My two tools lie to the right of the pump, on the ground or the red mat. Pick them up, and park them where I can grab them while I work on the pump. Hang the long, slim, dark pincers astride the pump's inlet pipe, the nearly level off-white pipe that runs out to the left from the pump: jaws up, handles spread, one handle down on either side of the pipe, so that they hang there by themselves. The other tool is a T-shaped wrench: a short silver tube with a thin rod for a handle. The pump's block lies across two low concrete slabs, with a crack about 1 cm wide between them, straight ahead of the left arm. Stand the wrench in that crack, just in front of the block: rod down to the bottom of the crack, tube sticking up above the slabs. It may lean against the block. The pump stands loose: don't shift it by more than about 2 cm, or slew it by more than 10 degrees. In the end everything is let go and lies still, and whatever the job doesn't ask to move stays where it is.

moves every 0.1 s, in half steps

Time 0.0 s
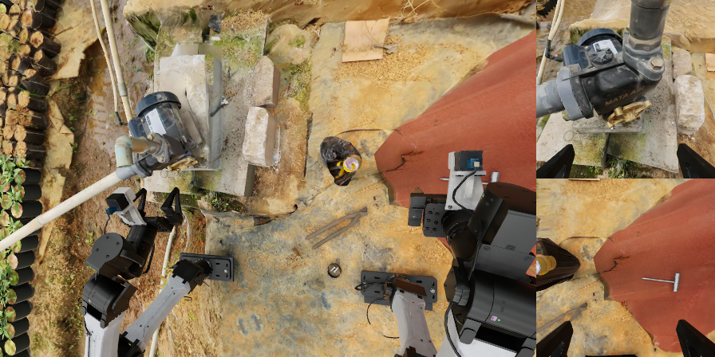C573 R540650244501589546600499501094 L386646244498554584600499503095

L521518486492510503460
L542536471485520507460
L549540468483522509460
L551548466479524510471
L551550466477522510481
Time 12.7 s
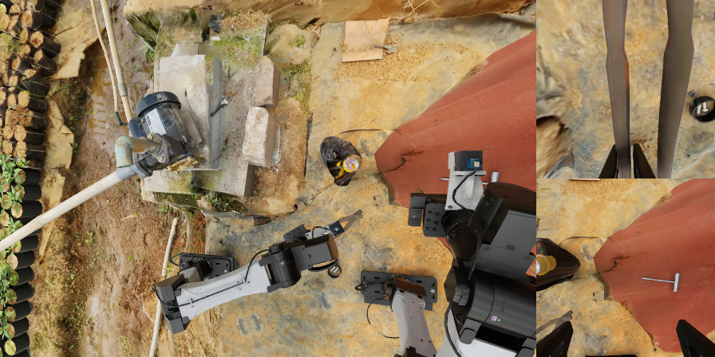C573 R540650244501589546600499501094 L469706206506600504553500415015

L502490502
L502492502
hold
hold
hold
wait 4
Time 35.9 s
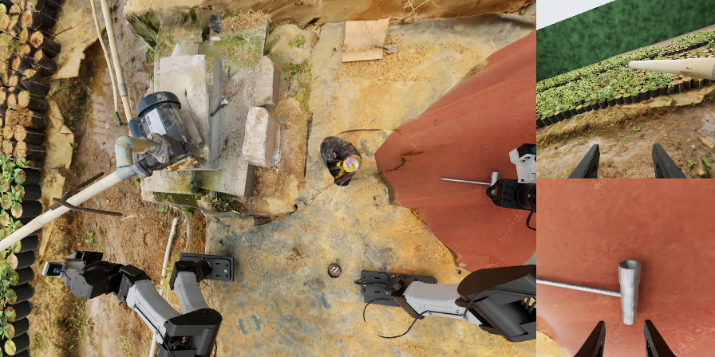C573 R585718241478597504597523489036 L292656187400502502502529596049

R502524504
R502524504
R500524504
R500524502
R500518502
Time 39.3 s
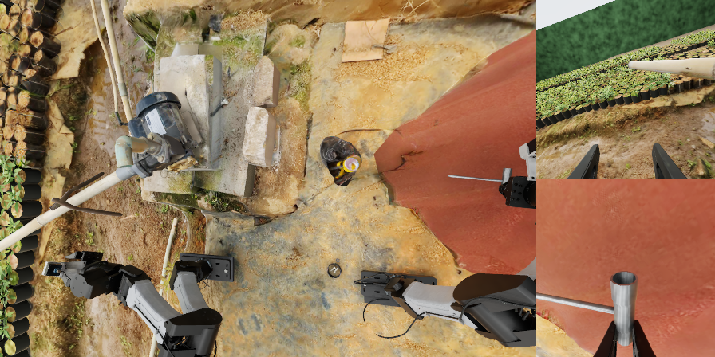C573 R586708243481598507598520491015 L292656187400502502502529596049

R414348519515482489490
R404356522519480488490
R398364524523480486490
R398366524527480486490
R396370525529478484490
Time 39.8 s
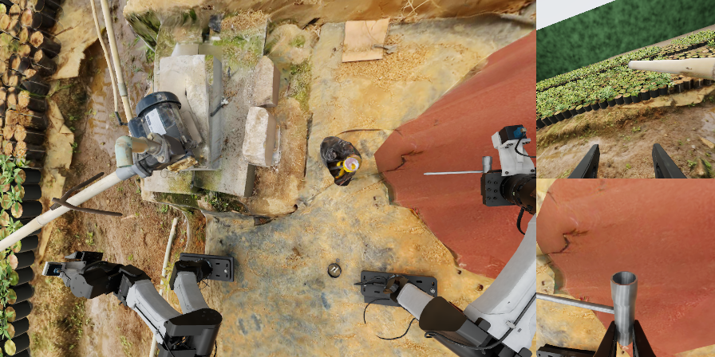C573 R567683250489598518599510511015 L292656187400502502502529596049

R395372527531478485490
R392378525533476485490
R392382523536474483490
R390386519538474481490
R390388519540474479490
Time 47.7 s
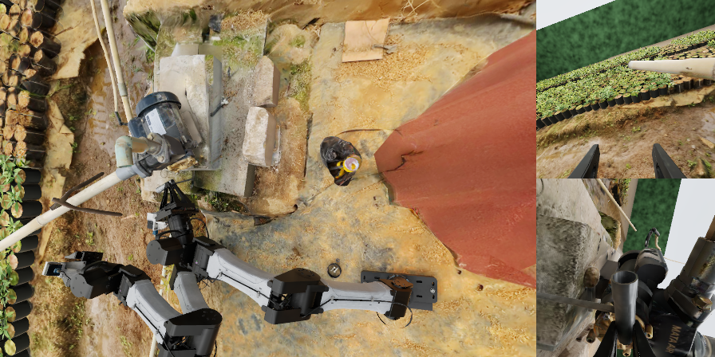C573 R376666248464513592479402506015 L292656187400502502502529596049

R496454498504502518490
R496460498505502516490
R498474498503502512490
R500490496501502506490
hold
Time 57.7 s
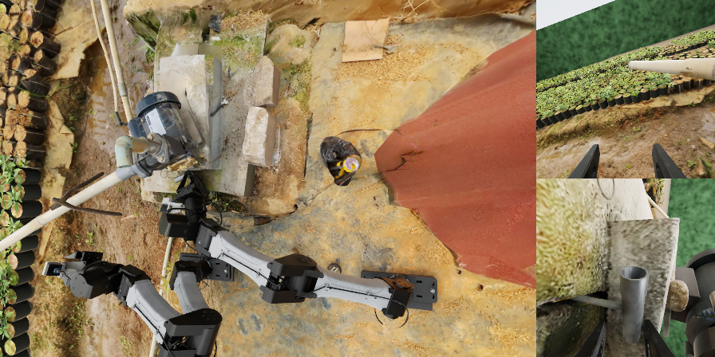C573 R377693256464541584489409540035 L292656187400502502502529596049

R508482471492500497500
R513470459488500497500
R513458445486498499500
R519446439486492501500
R522434434486486501500
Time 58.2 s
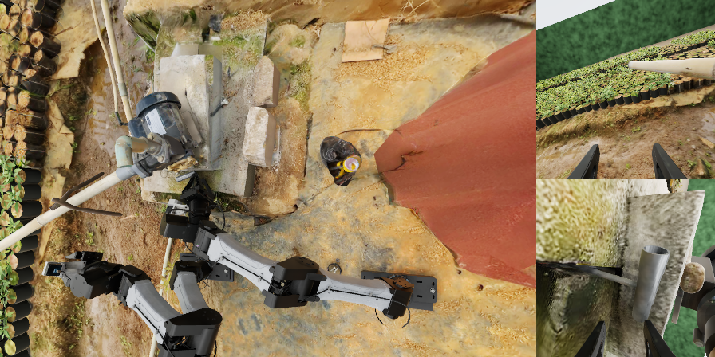C573 R384693252470552580482414548036 L292656187400502502502529596049

R526418430486478503500
R526400434485474509500
R529400436485470509500
R531404440485468507500
R512430455491474507500
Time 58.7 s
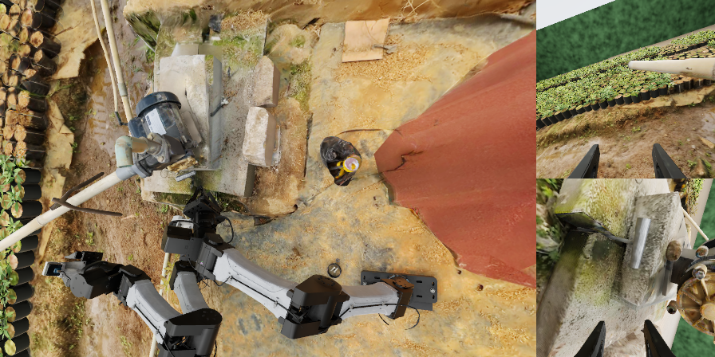C573 R394682243463561570473421555036 L292656187400502502502529596049

R494454469497482508500
R482476480501488506500
R481486484502490504500
R479480486503492506500
R479478488503494508500
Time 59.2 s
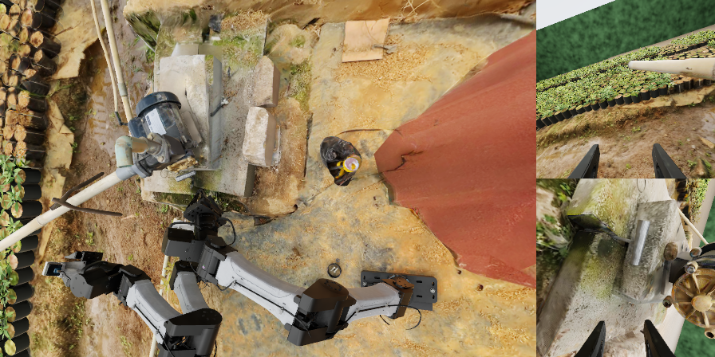C573 R396680240459564565470423556036 L292656187400502502502529596049

R479476488505494508500
R479476490505494508500
R479476490505494508500
R479474490505496510500
R479474490505496510500
R481474490505496510500
R479474490505496510500
R479472490505496510500
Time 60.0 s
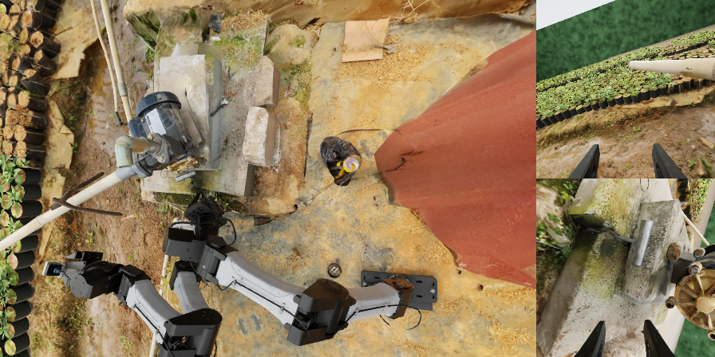C573 R396680240460564565468424556036 L292656187400502502502529596049

R479470490505496510500
R479470490505496510500
R479470490505496510500
R479470490505496510500
R479470490505496510500
R479470492505496510500
R480470496505496510500
R482472497505498510500
R484474495503498510500
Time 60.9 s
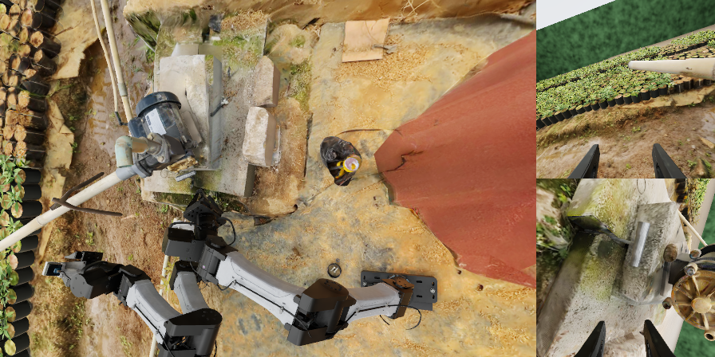C573 R395680240459563565469423555036 L292656187400502502502529596049

R486476495503498508500
R486478495503498508500
R486478495503498508500
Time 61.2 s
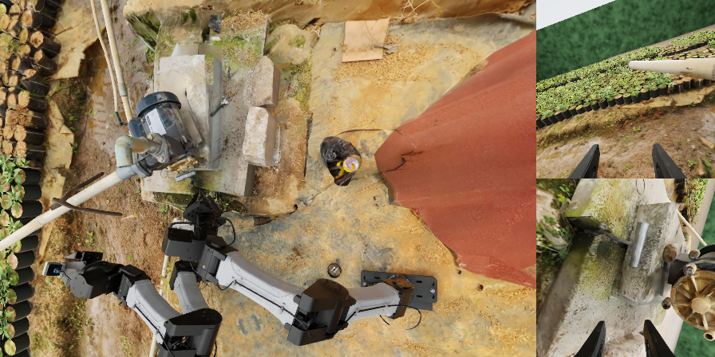C573 R395679240458563565469423555036 L292656187400502502502529596049

done
